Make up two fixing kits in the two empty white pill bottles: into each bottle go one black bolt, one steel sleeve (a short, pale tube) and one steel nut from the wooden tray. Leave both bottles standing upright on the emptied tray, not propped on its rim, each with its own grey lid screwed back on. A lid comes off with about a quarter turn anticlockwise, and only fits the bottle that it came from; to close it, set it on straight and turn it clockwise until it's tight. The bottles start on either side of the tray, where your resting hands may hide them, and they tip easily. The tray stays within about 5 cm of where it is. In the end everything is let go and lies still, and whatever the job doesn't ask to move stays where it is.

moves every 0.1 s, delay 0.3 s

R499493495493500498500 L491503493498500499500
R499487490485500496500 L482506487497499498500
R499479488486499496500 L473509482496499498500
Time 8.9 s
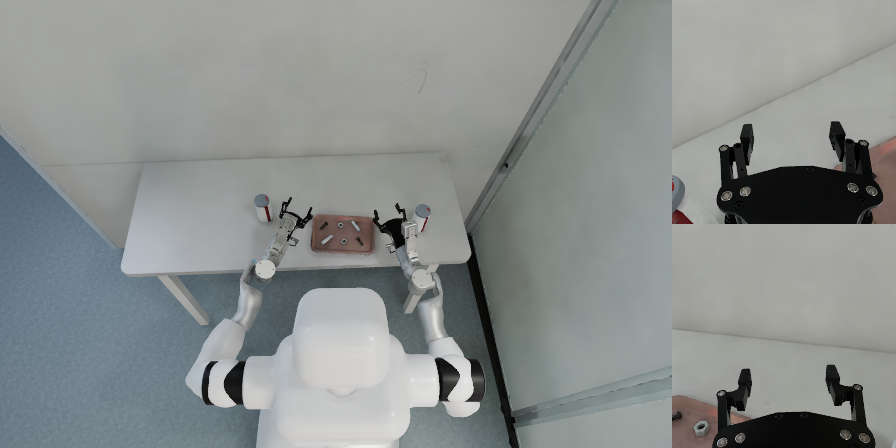C559 R550776430469493595595496531068e591785289 L480782437538498592590523463068e424783301

R499481490488499496500 L471510479495499498500
R500483493491500496500 L472509481495499498500
R500482493491500497500 L472510484495499498500
R500484492489500497500 L469512485494498498500
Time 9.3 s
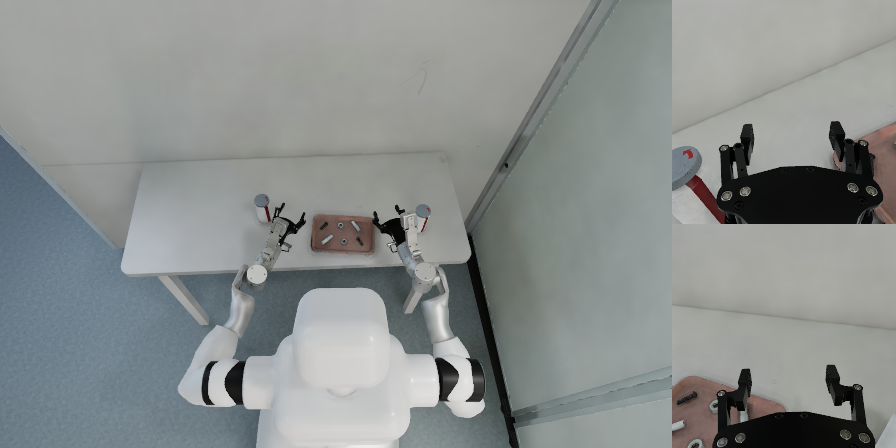C559 R550773427468514594595498532068e594784289 L473784432537501593591519463068e420782295

R501482493491500496500 L470512487495498498500
R500482493491499497500 L469512493494499497500
R499483494490499497500 L469513499494499497500
R500483495491500497500 L470512502495498498500
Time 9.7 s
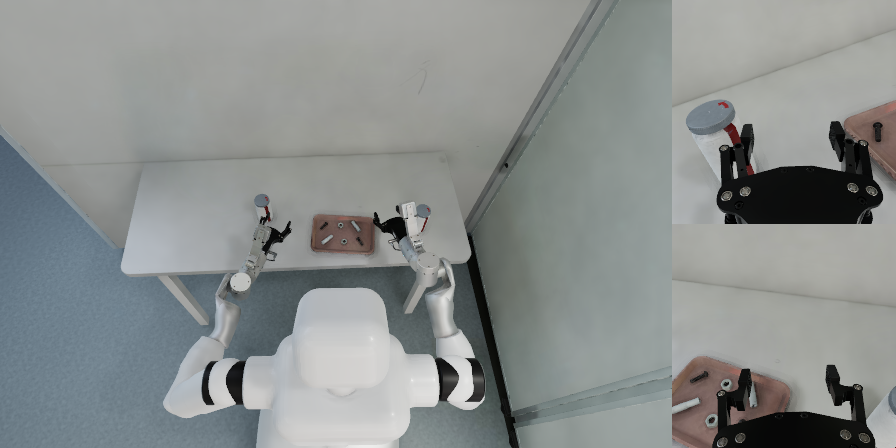C559 R549769423469531590594498533068e595784295 L461788426536507593592512464068e414779287

R500486497495500498500 L481509501496499499500
R501490498496500497500 L484507503497499499500
R500493497495500497500 L485506505497499499500
R502493498496500497500 L486505505497499499500
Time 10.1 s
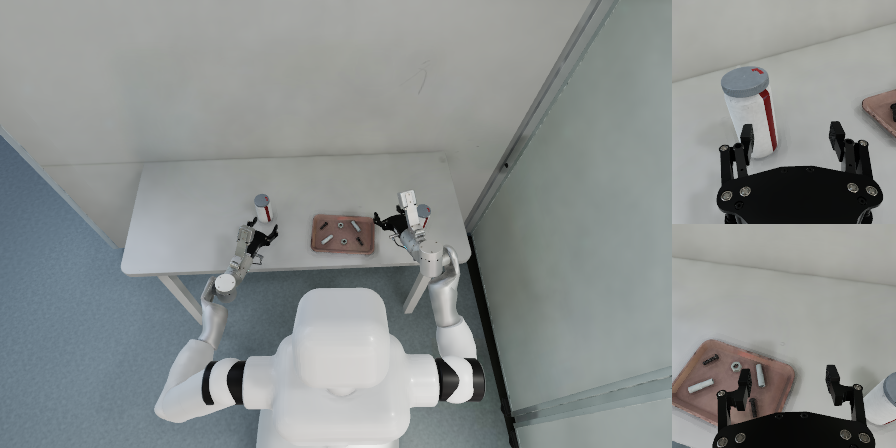C559 R549764420470545584594500534068e596781305 L451792425535512593593506464068e410777285

R501495499497500498500 L489503504
R501496499497500498500e516484511 L491503504499499499500
R501496499497500498500e515484510 L492502504
R502496500498500498500 L492501503499500499500
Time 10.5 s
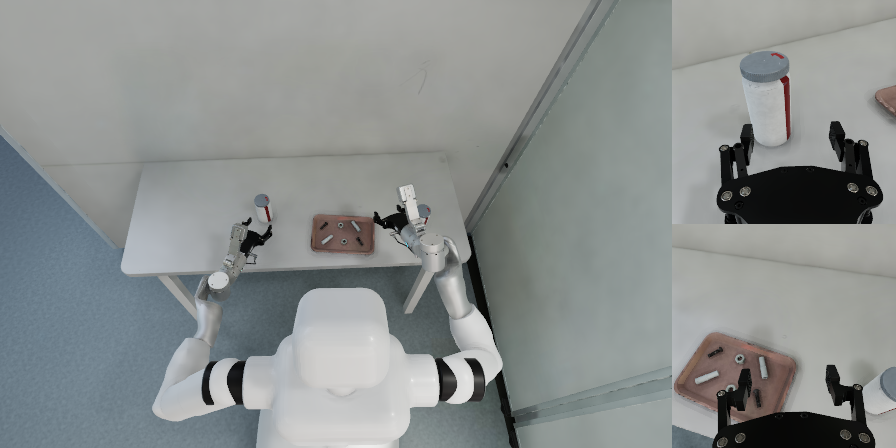C559 R549761418470551580594501534068e607774311 L446795426535516592593502465068e409776286

R500496499498500498500 L492502503
R500497499497500499500e509488508 L491502503499499500500
R501497500e514485505 L495501502
R502498501 L497499501
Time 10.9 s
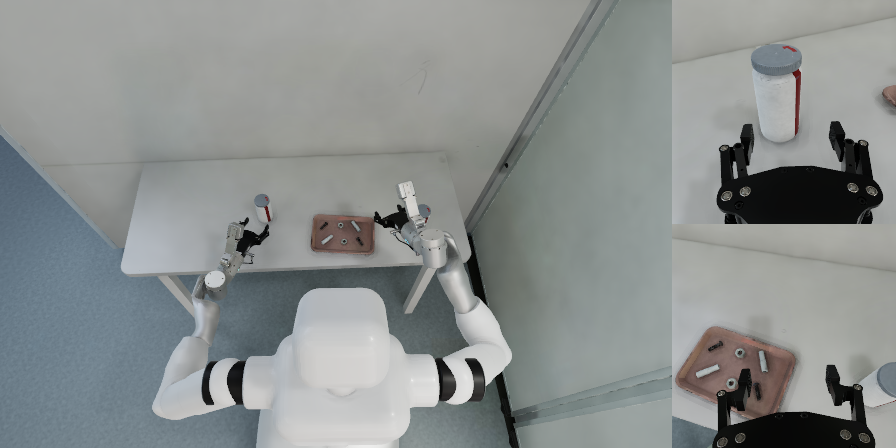C559 R549760417471556578594500534068e611769315 L443796427535517592594500465068e409776287

R501500501 L498499501
hold
hold
hold
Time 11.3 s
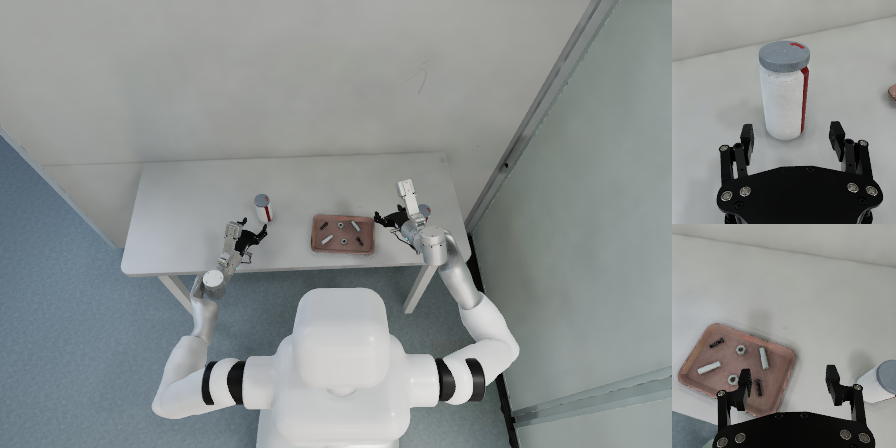C559 R549759417471557577594501535068e614765317 L442797428534517592594500465068e409776287

R498501501 L502503511
R495502501499500500500 L505507522
R491502501498499501500e508488507 L510507526
R489502502e512483508 L511505526
R489504503498498500500 L511503525
R485505502497497501500 L511501524
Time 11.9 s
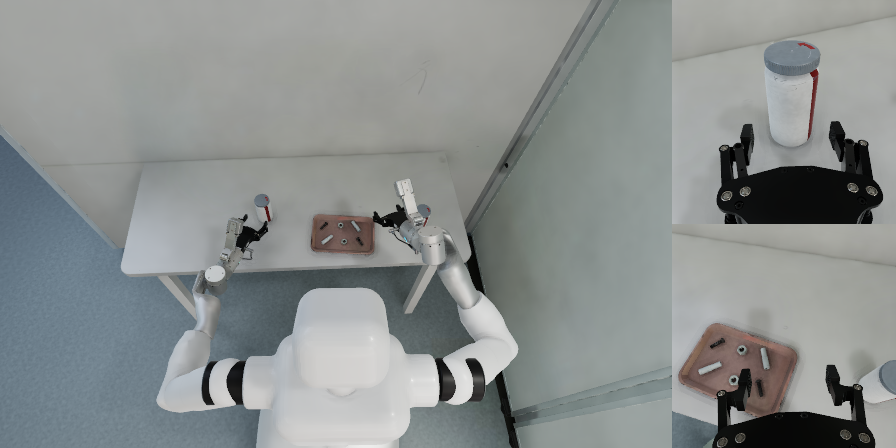C559 R547760417471558576594502535068e614765318 L442799433533518593594500466068e411777292

R483505503497498501500e501489513 L509500518
R481505503497498502500e503485515 L507499513
R482505504497498501500 L504500507500501500460
R480506504496497501500 L503499503500501500460
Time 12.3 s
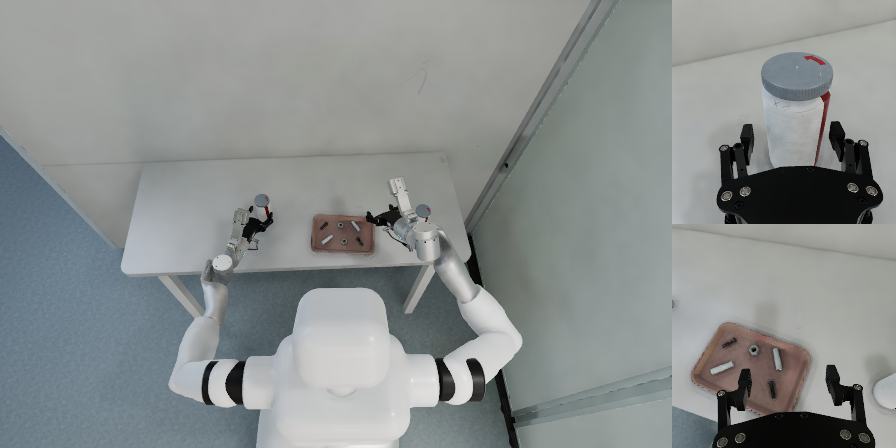C559 R541761418468560573593505537068e615761322 L445800443533518593594500466068e415778301

R480505504496497502500e497489515 L502500500500500500460
R481505504496498502500e500485514 L502501500500500500460
R482505504497498501500 L502501500500500500460
R480505503497498501500 L502501500500501500460
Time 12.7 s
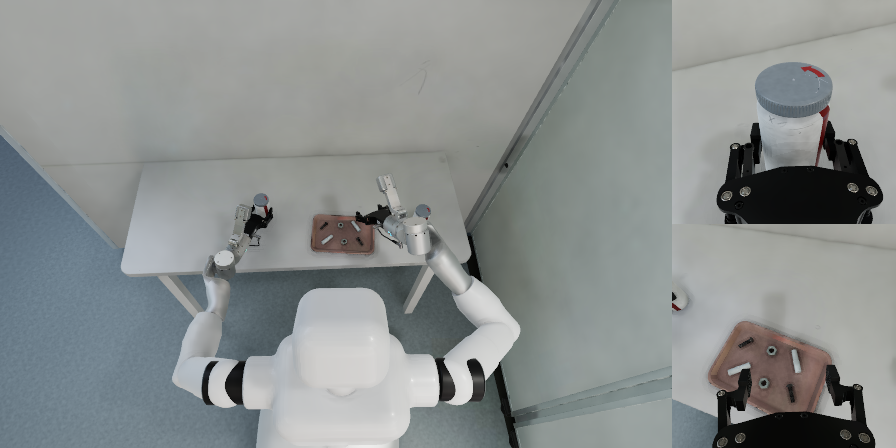C559 R533764420463563569591509540068e614758327 L446800445534518592594500466052e417778304

R480506503496498502500 L504488499
R481506504496497502500e495489513 L506475499
R481506504497497501500e497486513 L516475497505501505490
R483505504497498501500 L524484495509502511490
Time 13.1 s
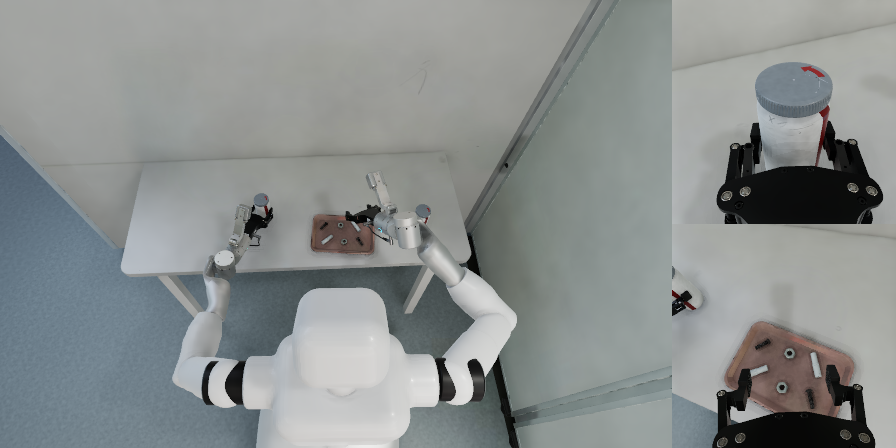C559 R525766421460565565590513542068e611755333 L447800445534518592594500466052e417778304

R479505502496497502500 L534494492510504513490
R480505503496498502500 L537496491511504514490
R480505503496498502500e491491512 L538497491511504514490
R480506504497497501500e493489512 L539497491510504513490
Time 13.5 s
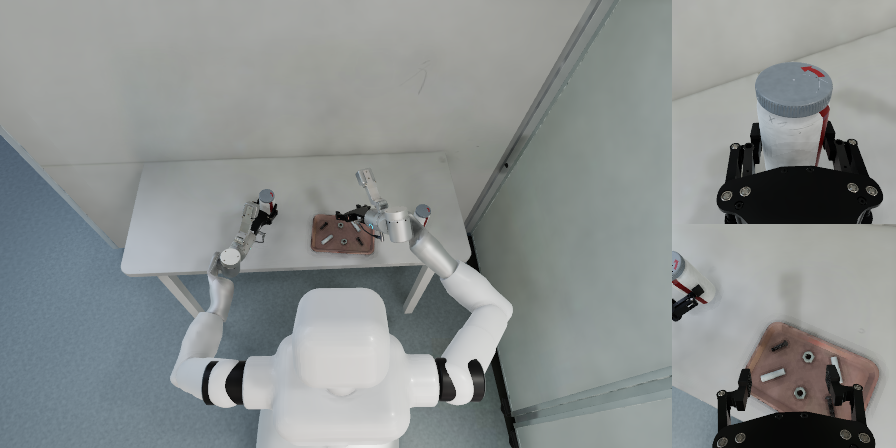C559 R518768423456567560588518545068e608752338 L453792445533514593593513465052e416778304

R481505505497497501500 L539496491510504513490
R480505503496498502500 L539495491511504513490
R489503502 L525496495507503507490
R491503501499499501500 L522497496505503506490
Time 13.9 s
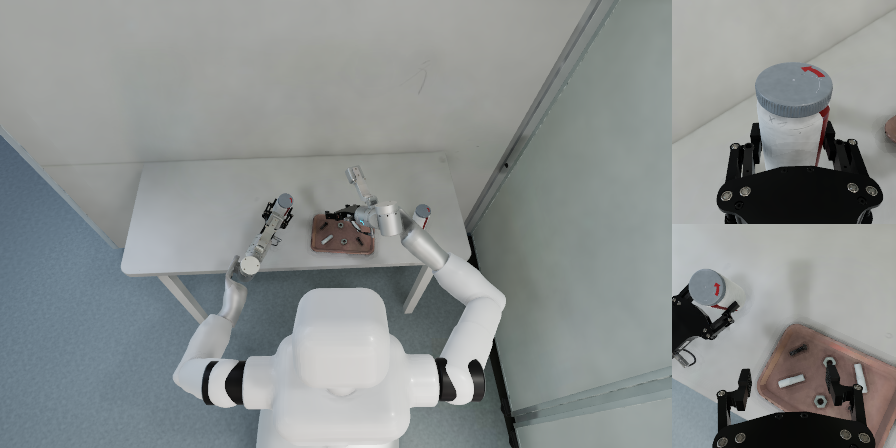C559 R509770424452569554585523547068e604750342 L466790441535507593586538465052e418779303

R489504502498498501500e497491507 L522495496507502509490
R488504501498498501500e496489508 L525497495507503508490
R495501502 L515498496504502504490
R495501500 L512498497503501504490
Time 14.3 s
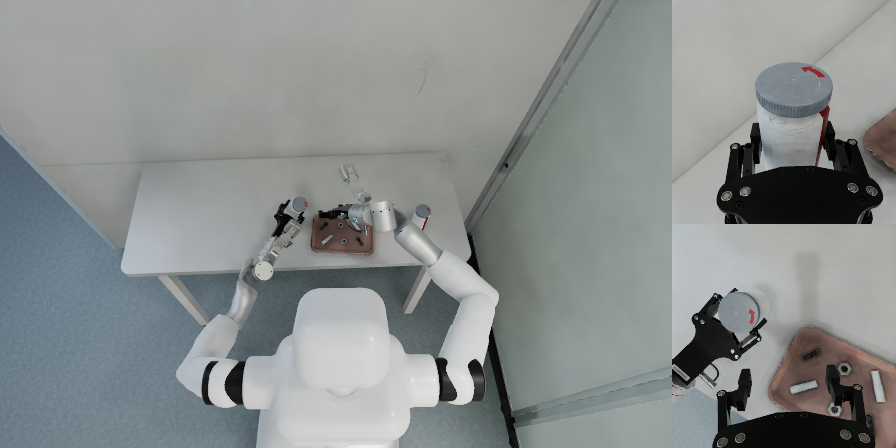C559 R504772425449570551584526548068e600750344 L476789439538501593578553467052e419780305

R494501501499499500500 L512498497503501505490
R495501501 L514497497503502504490
R496501500 L511497498503502503490
R496501500499500500500e501492504 L510498498503501503490
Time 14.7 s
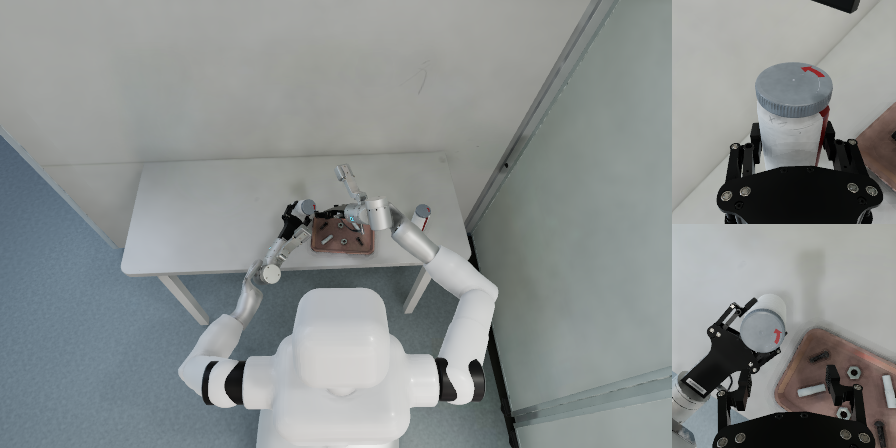C559 R501773426448570549583527548068e600747346 L482788438540499592573561469052e420780306

R496501500e501491504 L509499498503501503490
R498500501499499500500 L510499498502501503490
R497501500 L509499498502501503490
L507498498
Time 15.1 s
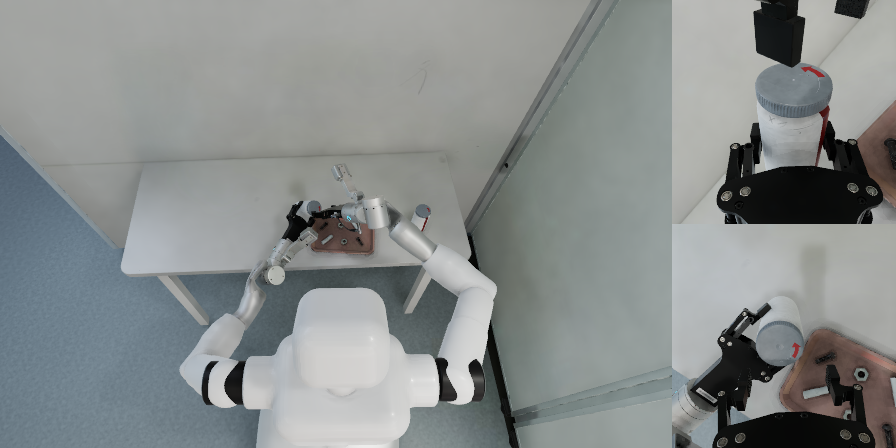C559 R499773426448570548583528548068e599746348 L486787437541497591569566471052e421780306

L504499499
L502499500
L502499500
L502499499
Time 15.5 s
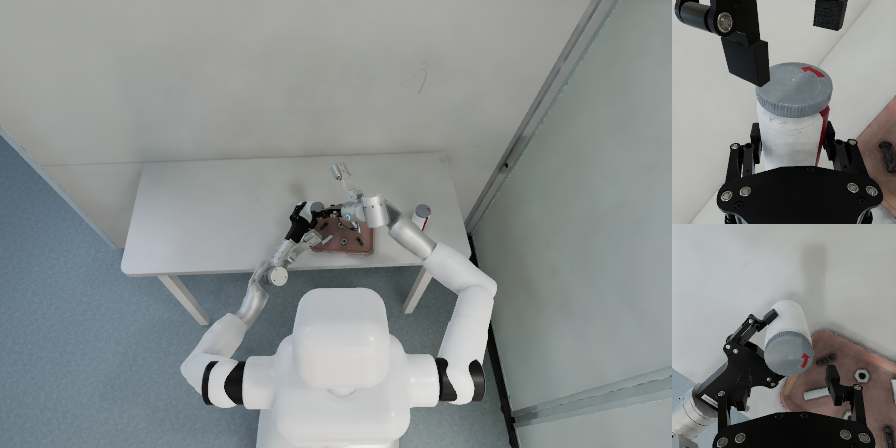C559 R499773426447571547583529549068e598745348 L488788437542497591567569471052e421780307

L502499499
L502499499
L502499499
L502499499
L502499499
L502499499
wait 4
R498504504
R495506506
R495507506
R496505506
R499503504
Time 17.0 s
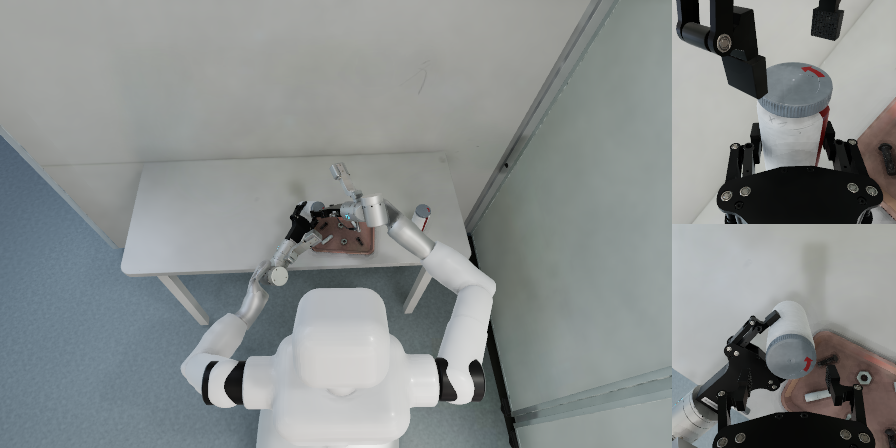C559 R498774427447571547582529549068e597745349 L489787437542496591567569472052e421780307

R499503503
R497504504
R496505504
R498504503e500496502
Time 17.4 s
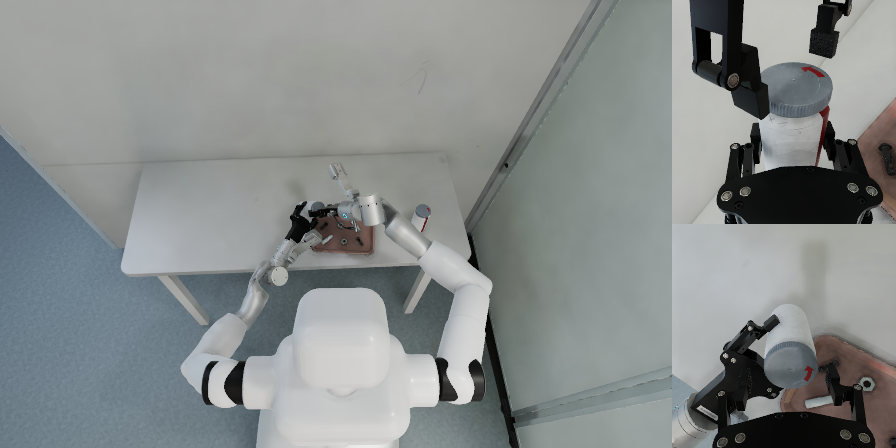C559 R496776428447571547582529549068e595745349 L489787437542496591567569472052e421780307

R499502502500500501460e502495501
R501500502501500500460
R501500501500500500460
R499500500500500500460
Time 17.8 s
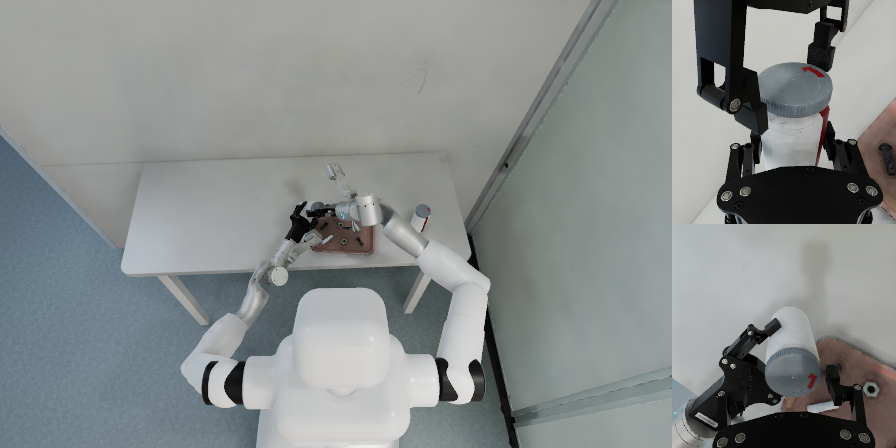C559 R495778429447571547582529549062e594745350 L489787437542496591567569472052e421780307

R499500500500500500460
R499500500500500500460
R499500500512485490490
R499500500524469480490
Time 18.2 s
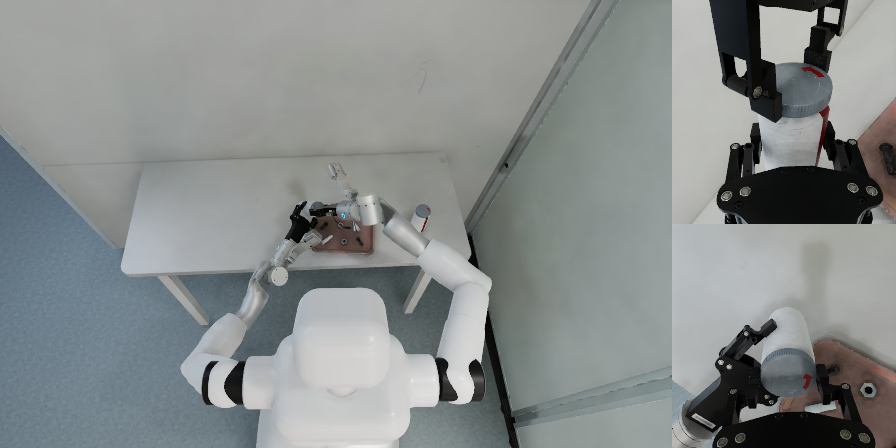C559 R495778430447571547582529549050e595743350 L488787437542496591567569472052e421780307

R500500499526464476490 L502500499
R501500499527464475490 L502500499
R501499499527464475490 L502500499
R501500499527464475490 L502500499
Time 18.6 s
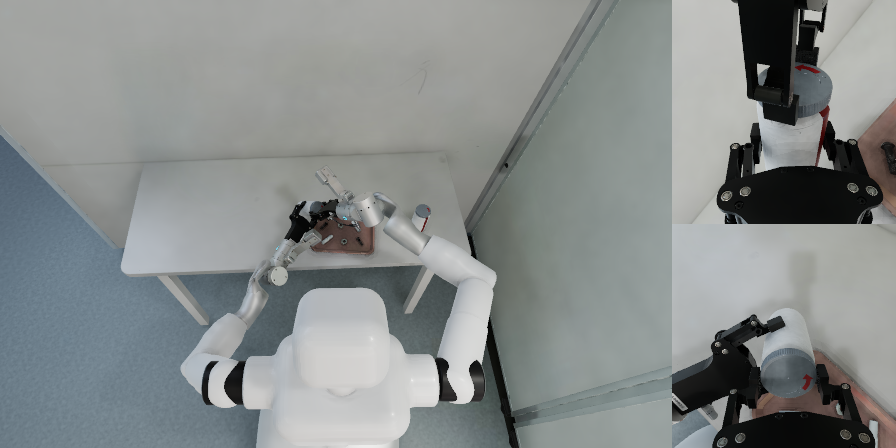C559 R495778430446570547567501575050e597736352 L488787437542496591567569472052e421780307

R500500499527464476490
R500500499527464476490
R499500499515480486490
R499500499504495496490
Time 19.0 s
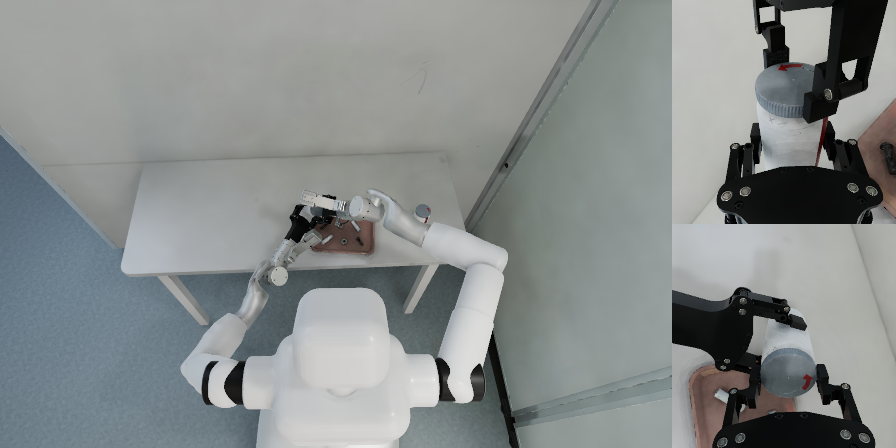C559 R495778430447570547512451586050e597719355 L488787437542496591567569472052e421780307

R498500499
hold
R498500499
hold
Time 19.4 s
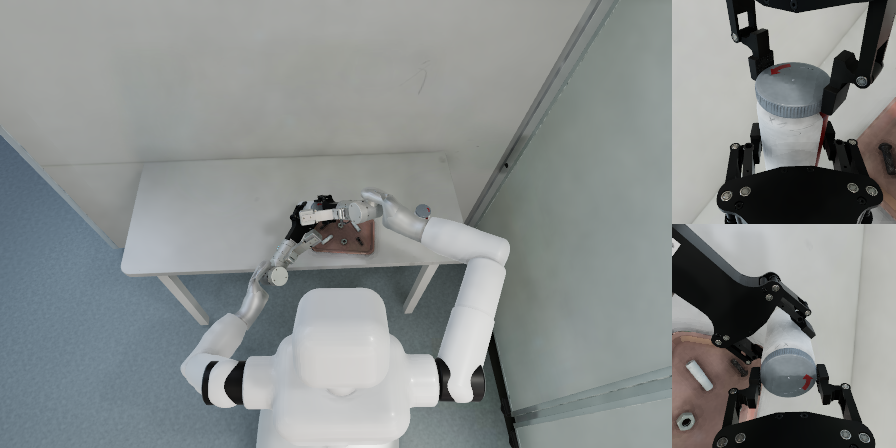C559 R495778430448571547482437575050e595711356 L488787437542496591567569472052e421780307

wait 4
R502495496
R506490493
R514488489498502500490
R520489487495503499490 L497503501
R529498491492508496490 L497501502
R535507495489512494490 L497501501
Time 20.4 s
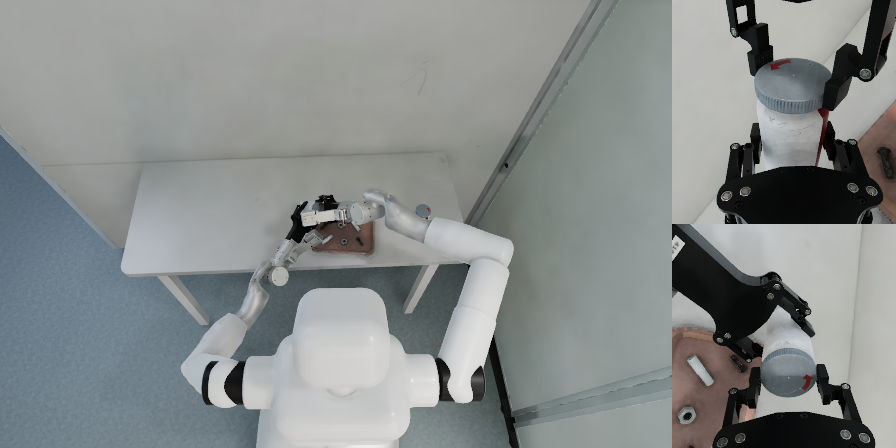C559 R497776428448571547482437575050e597710355 L489787437543496590567568471052e422780307

R521506497493507496490 L497501501
R523507498493508496490 L498500501
R532511496489511494490 L498500501
R524507498493508496490 L497501501
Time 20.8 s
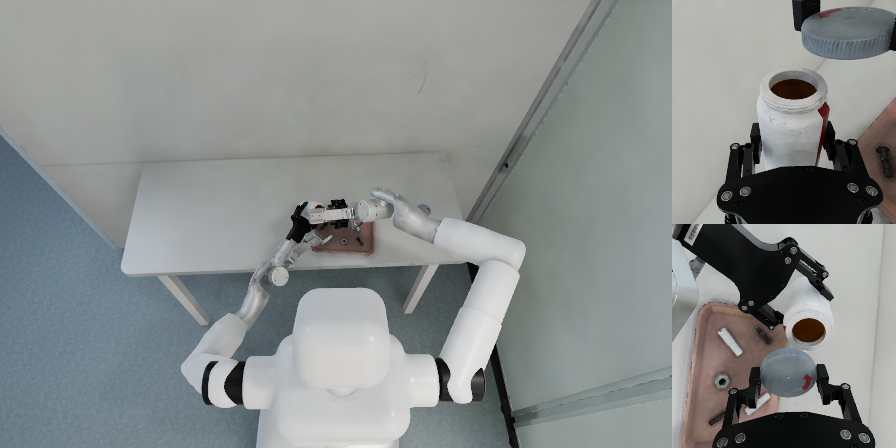C559 R507776424456579543487447584050e602707352 L489787437543496590567569471052e422780307

R524506499493509496490e504503498 L497501501
R532511495489512494490e504502498 L498500501
R522508498493508497490 L498500501
R523508498493508497490 L498500501
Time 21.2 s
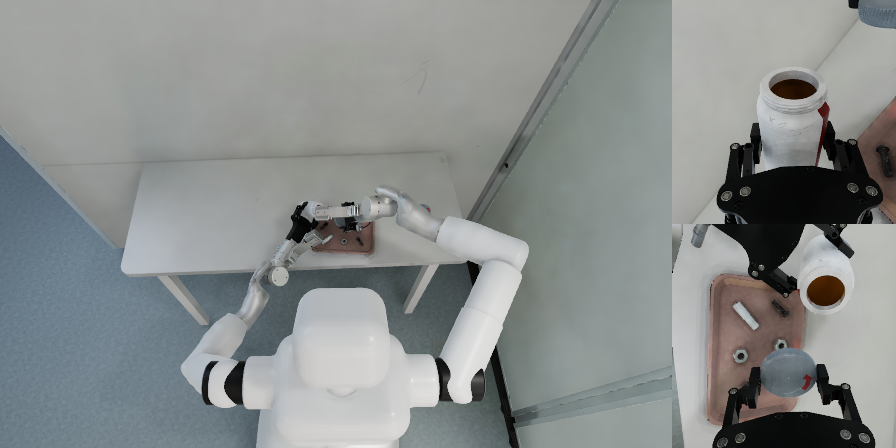C559 R516780422466586538493457590050e603705352 L489787437543496590567569471052e422780307

R532512494489511494490 L498500501
R525508498492509496490 L498500501
R522507499493509496490 L498500501
R529511495489511494490 L498500501
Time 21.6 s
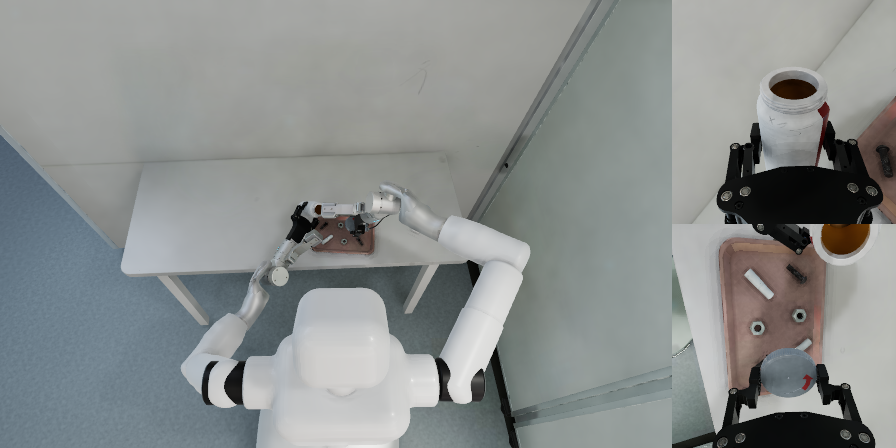C559 R525784419476592530503469595050e603706351 L489787437543496590567569471052e422780307

R532512495487513493490
R530512497487514493490
R530515497489512494490
R532519497491511495490
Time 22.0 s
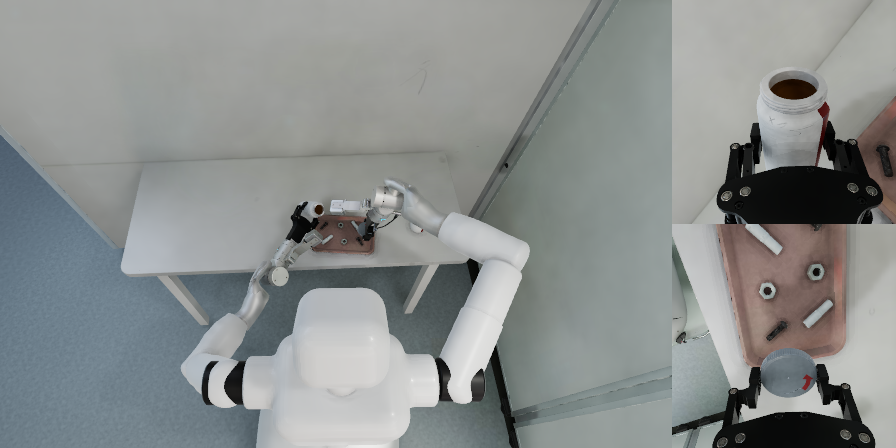C559 R536789417487597519514483597050e602705352 L489787437543496590567569471052e422780307

R522514497495507497490
R515520497496505498490
R514524498495505498490
R515526498495505498490
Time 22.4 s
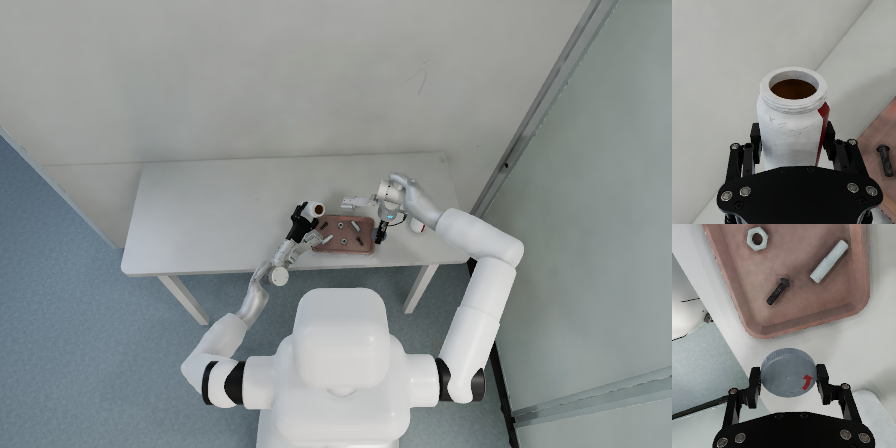C559 R547795416496600507527494596050e599705353 L489787437543496590567569471052e422780307

R511520499497504499490
R507517499498502499490
R504515498e496504502
R503513499
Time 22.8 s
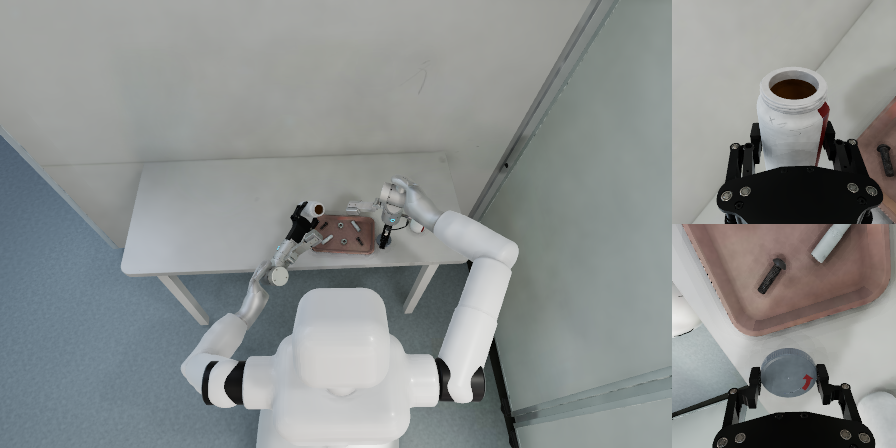C559 R551803415499600502532498595050e597709355 L489787437542496590567569471052e422780307

R505510500
R504508500
R503508499
R503509499
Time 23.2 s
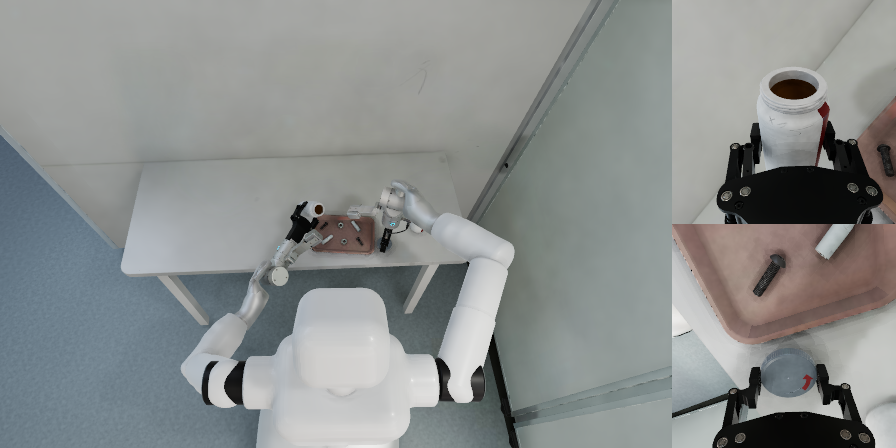C559 R552809415500600501533499595050e596711355 L489787437542496590567569471052e422780307

R503509499499502500490
R502505499
R501502500
R501500500e498496501
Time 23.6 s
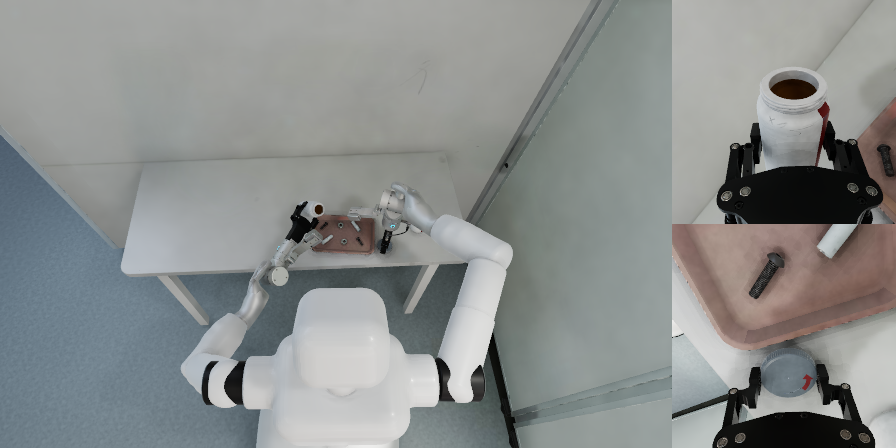C559 R553812415500600501533499594050e596713356 L489787437542496590567569471052e422780307

R502500500499501500518
R503500500500501500518
R503500500500501500515
R502500499
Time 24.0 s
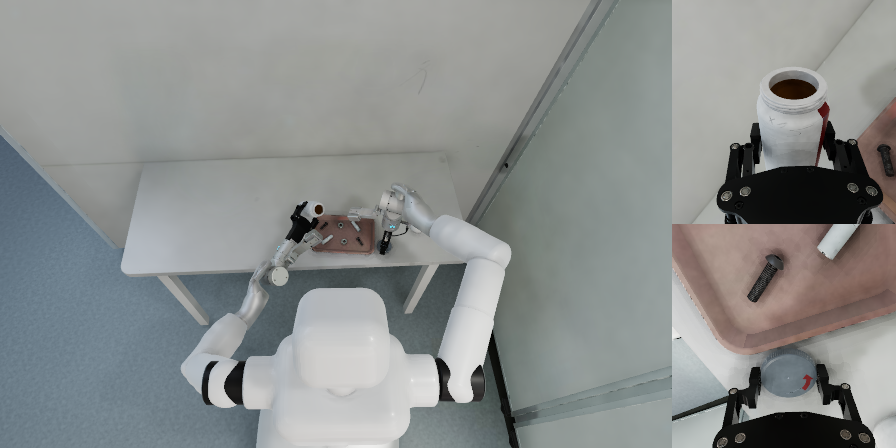C559 R553813415500600500534500594051e595713356 L489787437542496590567569471052e422780307

hold
hold
hold
hold
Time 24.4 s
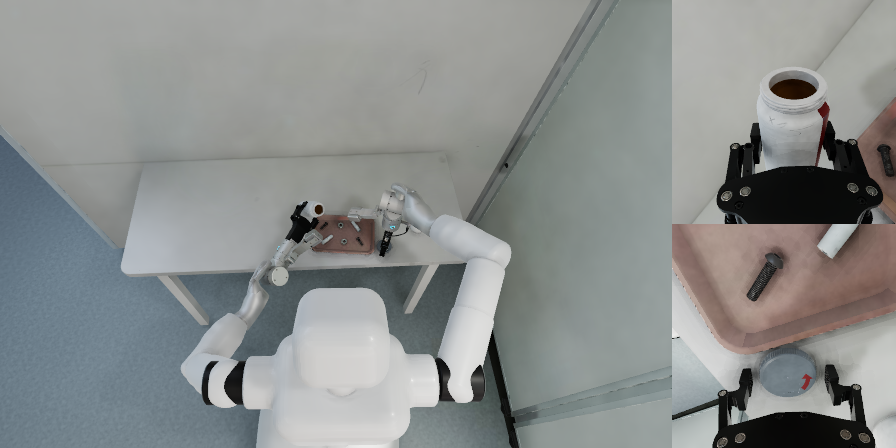C559 R553813415500600500534500594066e595712356 L489787437542496590567569471052e422780307

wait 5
R499485501
R497470503
R492473509505505505461
R489486510509510509461
R485496508509511512473
R480499508509511513492
R480500509509512513500
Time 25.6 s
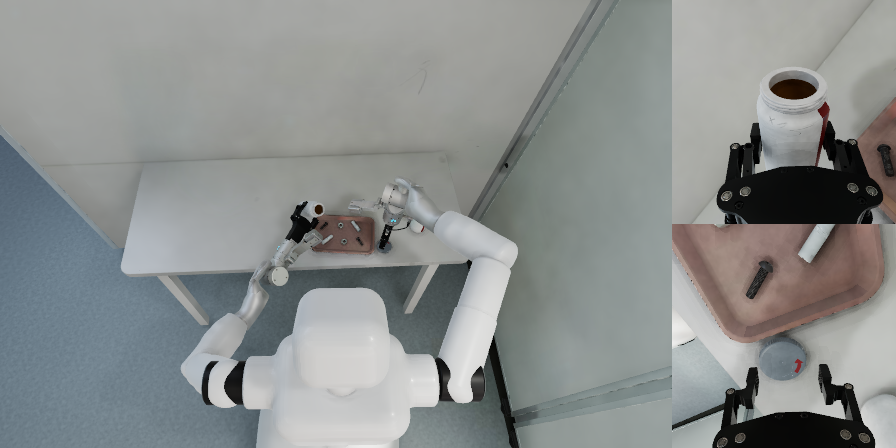C559 R551804417496600505539497592045e598710354 L489787437542496590567569471052e422780307

R480500509509511513500e516520489
R481500508509511512500e514517490
R482499510509511511500
R481500509509511513500
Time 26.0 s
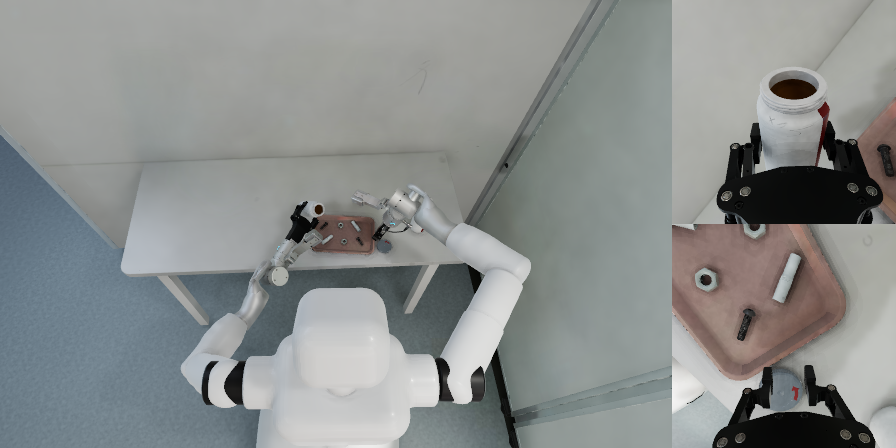C559 R544803422480596521556493583028e608719349 L489787437542496590567569471052e422780307

R482500509509512513500
R484502507509512512500
R484502507509511512500
R487507504506508509500
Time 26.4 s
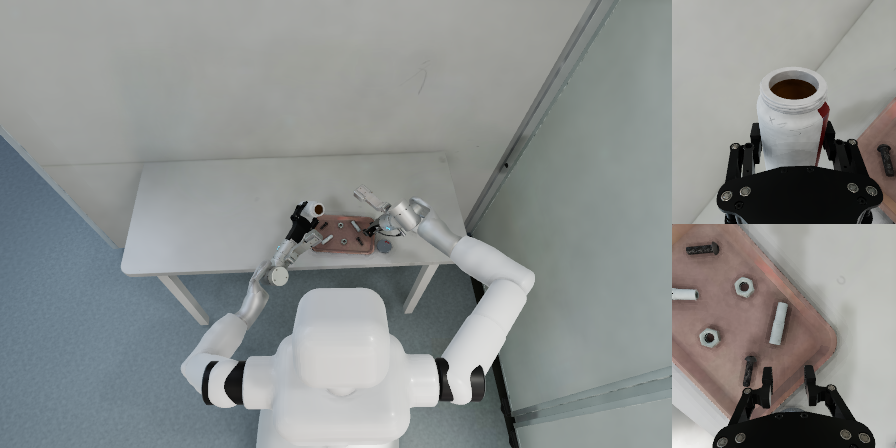C559 R537802427469587539571494570028e613727345 L489787437542496590567569471052e422780307

R491510502504505506500
R492509502503504504500
R493507502502503503500
R493506502502502503500
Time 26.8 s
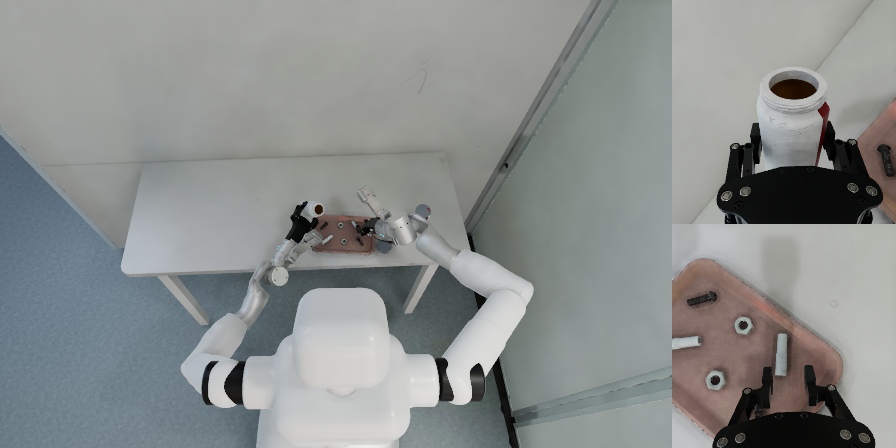C559 R532803431464576553581497559028e615735341 L489787437542496590567569471052e422780307

R495506503502503503500
R496506503502503502500
R495506502502502502500
R497504501
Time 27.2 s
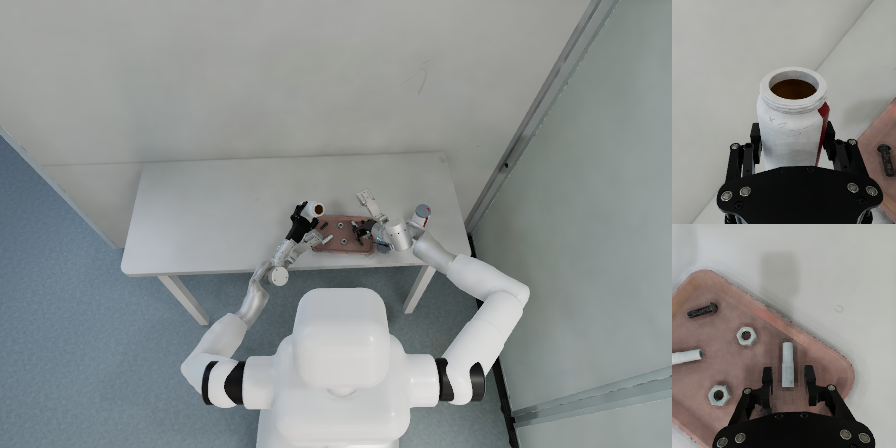C559 R530806432463573558583499555028e614738341 L489787437542496590567569471052e422780307

R499502500
hold
hold
R500504501
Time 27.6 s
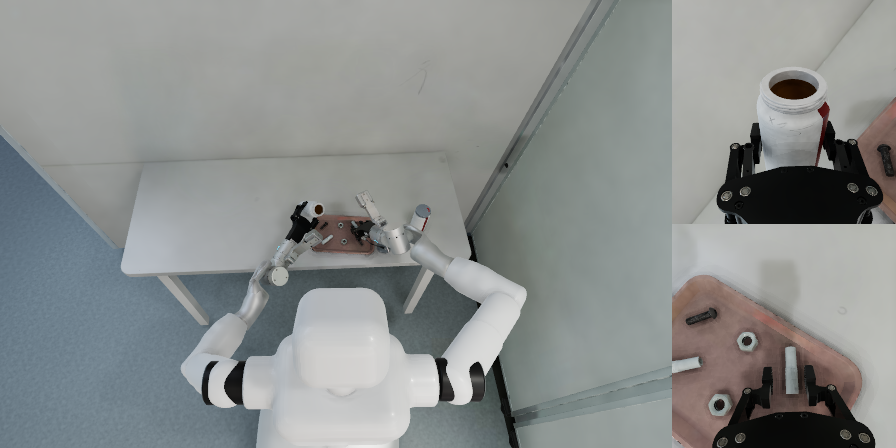C559 R529807432462571560585500553028e613740340 L489787437542496590567569471052e422780307

R500508502
R500511501499499500500
R500513499
R501508500
R500504499
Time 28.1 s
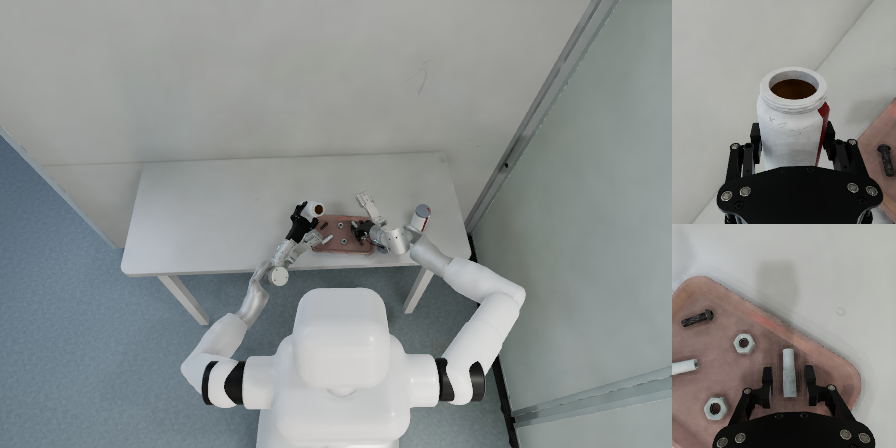C559 R529809433462571560584500554028e613741341 L489787437542496590567569471052e422780307

R500502499500499500471
R499502499500499500471
R500502500500500500483
R500502500500500500489
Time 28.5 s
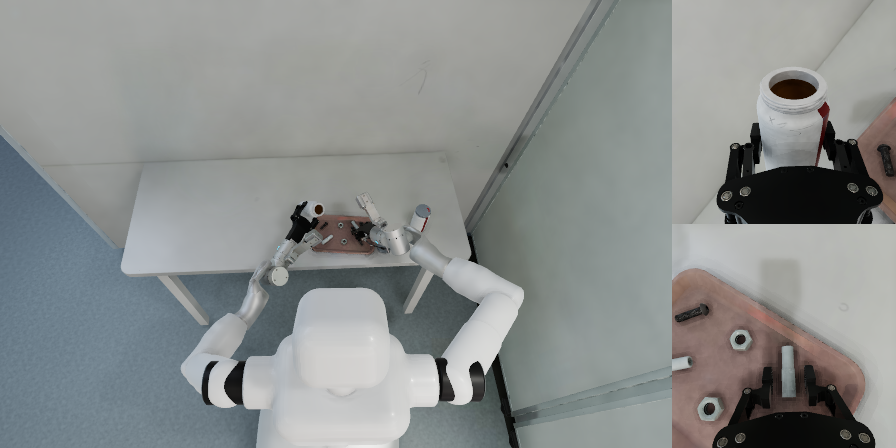C559 R529811433462571559584500554022e612741341 L489787437542496590567569471052e422780307

R500502499500500500489
R500502499500500500489
R499488499
R499473499
